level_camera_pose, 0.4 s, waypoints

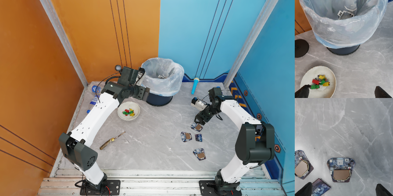R 315 784 485, -23 94 23, 71 0 70, 84. L -42 583 531, 34 69 64, 89 0 -46, 86. Camera 882, -1 77 63, 100 1 0
R579696371477594523571500570084 L490646383534569564589500454086

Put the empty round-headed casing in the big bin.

R579696371477594523571500571083 L489644382533569565589500454087
